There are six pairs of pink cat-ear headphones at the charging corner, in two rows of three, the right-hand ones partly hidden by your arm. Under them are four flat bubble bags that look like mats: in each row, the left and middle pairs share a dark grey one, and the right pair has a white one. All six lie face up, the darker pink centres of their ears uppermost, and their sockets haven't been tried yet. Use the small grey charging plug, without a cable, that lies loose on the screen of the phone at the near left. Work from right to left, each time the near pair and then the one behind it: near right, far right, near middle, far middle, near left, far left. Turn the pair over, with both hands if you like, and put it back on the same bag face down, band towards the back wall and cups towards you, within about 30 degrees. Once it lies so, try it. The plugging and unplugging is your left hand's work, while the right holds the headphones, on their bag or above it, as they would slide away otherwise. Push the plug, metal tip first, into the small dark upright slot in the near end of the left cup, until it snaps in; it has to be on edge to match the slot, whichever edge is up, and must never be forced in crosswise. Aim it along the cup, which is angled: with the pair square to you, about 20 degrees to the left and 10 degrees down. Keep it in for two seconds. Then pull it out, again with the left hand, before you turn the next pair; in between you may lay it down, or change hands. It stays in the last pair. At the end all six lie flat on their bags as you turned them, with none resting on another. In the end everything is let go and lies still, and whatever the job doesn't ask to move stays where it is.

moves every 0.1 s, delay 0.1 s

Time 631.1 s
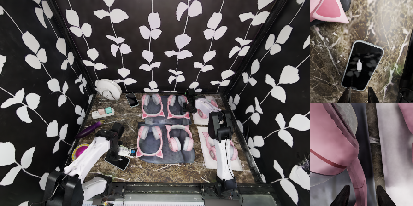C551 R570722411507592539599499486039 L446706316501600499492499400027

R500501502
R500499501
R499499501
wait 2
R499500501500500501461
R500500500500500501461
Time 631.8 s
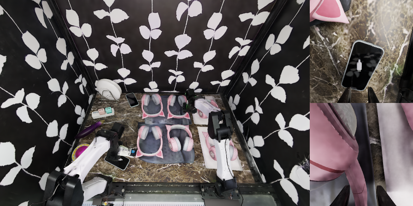C551 R570723412506592539599499486028 L446706316501600499492499400027

R500500500499500501484
R498500499499500501486
R498500499499500501487
R498500499500500501487
hold
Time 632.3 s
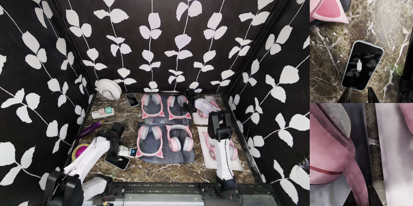C551 R570723412507592539599499486014 L446706316501600499492499400027

hold
R499485499 L500485500
R499471499 L501470500
R496450498502498502490 L505455505499498496500
R492432499506496504490 L508450506496495493500
R485426498512493507490 L513464508492491489500
R480420497518491509490 L516481509488489486500
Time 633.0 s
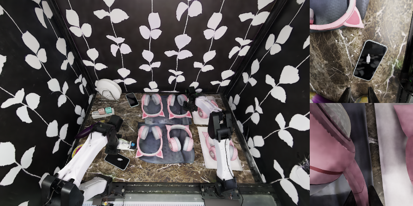C551 R569717411506593536599499487014 L449691322507600505494506400027

R482431500518492508490 L512497502488491490500
R484444504517493507490 L511500500490492491500
R478449505519491508490 L515495507492491489532
R474449501520489510490 L519491517492487485532
R474446500520490510490 L519492517493488486517
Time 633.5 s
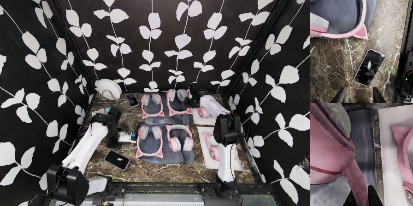C551 R566703409496589546600507494014 L453687326520598498503497400050

R470431505525489512490 L521493518492487484500
R468423507528488513490 L524491520492486482500
R473433506525489511490 L520492519493488484500
R473435505524489511490 L523491522492486482500
R473437504524489511490 L526490524492485480500
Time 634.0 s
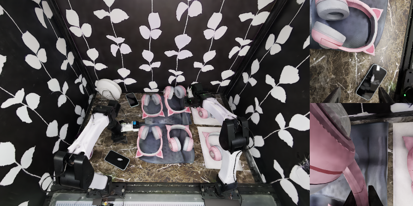C551 R559691408482579558598518507014 L460684334538593496516489402058

R478447502520491509490 L529487531491483478500
R482453503517493507490 L531487534491482476500
R487458505515495506490 L531486535491481475500
R490463504513497505490 L532485535491481475500
R491465503512497504490 L532483537491481475500
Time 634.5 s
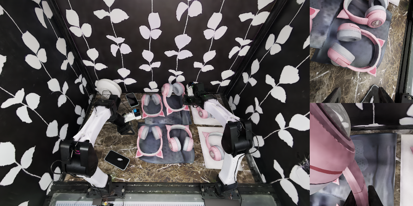C551 R555685408474572564596522515014 L471680346562579498531473409058

R492465502511498504490 L532482539491481474500
R492466503511498503490 L532482539491482474500
R493473503509498503490 L531482540491482474500
R496486503505499502490 L531482541492482474500
L531482542492482473500
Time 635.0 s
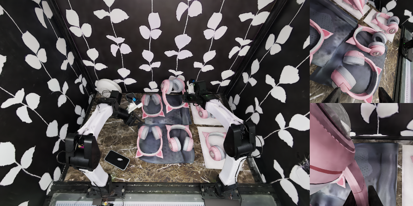C551 R552676409470564570595524519014 L480674358579561508541458419058

R502508500 L533484540491483473500
R502509500 L532485540491483473500
R502508500 L532483542492483474500
R502507500 L529482542493484475500
R502507500 L522484534496488480500
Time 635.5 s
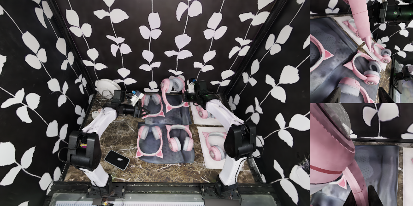C551 R552675409469563571595524520014 L492669370590538522543438434058

R501507500 L519486531497490482500
R501506500 L516488527497490484500
R501506500 L516491525497491486500
R501506500 L513495521498492488500
R500506500 L510496520499492491500
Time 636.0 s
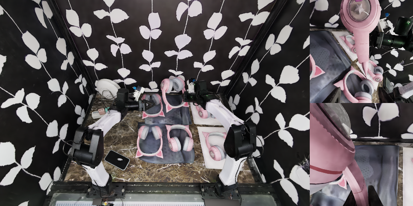C551 R552675409469563571595524520014 L499664379592522531537426443058

R500505500 L507498518499492492500
R500503500 L507500517499492493500
L507501516499493494500
L506503515499493494500
R501498501 L506504515499493495500
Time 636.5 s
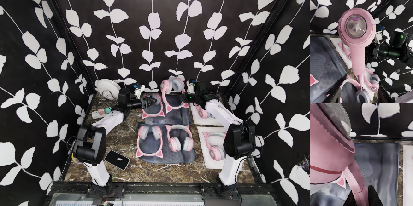C551 R552677409470565570595524519014 L502661383592514536533422447058

R501498501 L505503513500494496500
R500498500 L503505510500495497500
L502505508501496498500
L501506507501496499500
L501507507501497499500
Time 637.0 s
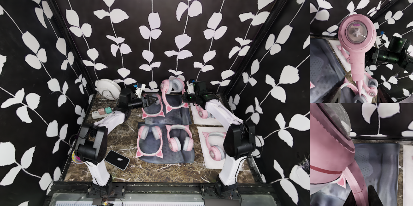C551 R552677409470565570595524519014 L503660385591511539532420449058

L501508506
L501508505
L500505503
hold
L500498501
